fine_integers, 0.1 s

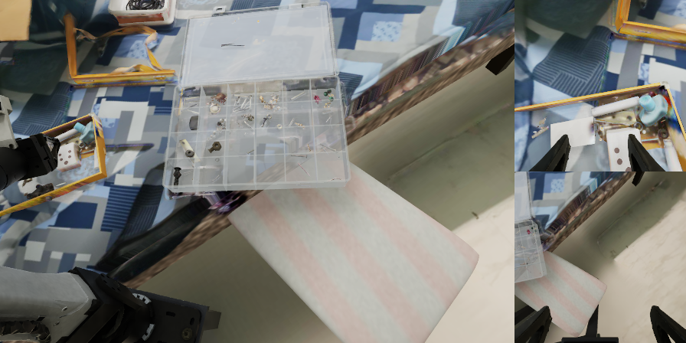R 278 -273 325, 47 0 -88, -1 -100 -1, 93. L 242 501 55, 66 28 -70, 39 -92 1, 57. Camera 54 -6 559, 37 17 -91, 20 -97 -10
27822,-27293,32522,-30415,126,-7614,9320,24227,50139,5451,-27099,-5599,-11384,5686

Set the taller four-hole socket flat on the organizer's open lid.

27818,-27290,32524,-30415,125,-7613,9320,24350,51333,6496,-25903,-5722,-12906,5816
